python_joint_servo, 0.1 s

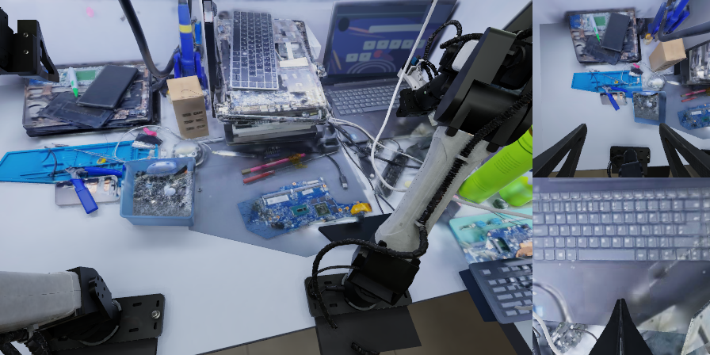R joints -36 130 105 -46 -17 -38, 444 -490 54, 42 6 -91, 10 -99 -2, 0. L joints 14 76 98 -85 5 10, 268 280 311, 46 1 -89, 3 -100 0, 94. Camera -84 -6 551, 55 -12 -82, -12 -99 7
right.servo_j([-0.623, 2.262, 1.824, -0.801, -0.295, -0.672])
right.gripper.move(0.000)
left.servo_j([0.237, 1.334, 1.714, -1.483, 0.094, 0.181])
left.gripper.move(0.094)

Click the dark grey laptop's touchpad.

right.servo_j([-0.634, 2.274, 1.782, -0.751, -0.299, -0.682])
